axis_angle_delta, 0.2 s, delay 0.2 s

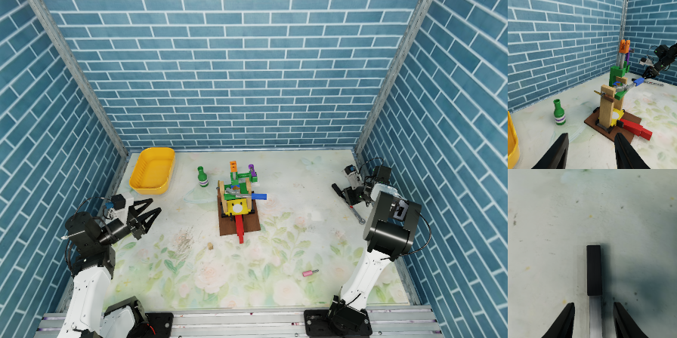R 458 -439 46, 57 25 -78, 39 -92 0, 38. L 278 253 256, 70 -71 -6, -71 -71 2, 45. Camera -126 -45 914, 64 -1 -77, -2 -100 0

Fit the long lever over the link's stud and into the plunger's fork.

right position: 1.6 0.4 -1.6; rotation: -0.01 -0.68 -0.73 0.7; gripper: 3.9
left rotation: 0.41 -0.91 -0.06 0.1; gripper: 4.5
